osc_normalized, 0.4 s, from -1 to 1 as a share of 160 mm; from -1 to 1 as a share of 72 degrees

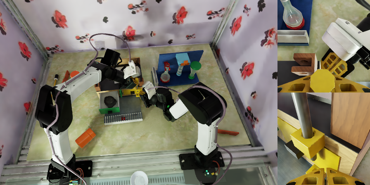R 364 -52 46, 67 65 -35, 69 -72 -1, 0. L 368 -25 145, 4 -77 -64, -100 -5 0, 16. Camera -117 -19 841, 52 -2 -85, -7 -100 -2

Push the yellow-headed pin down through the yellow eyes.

[0.000, 0.000, 0.000, 0.000, 0.000, 0.000, 1.00, -0.006, 0.003, -0.060, 0.000, 0.000, 0.000, 1.00]
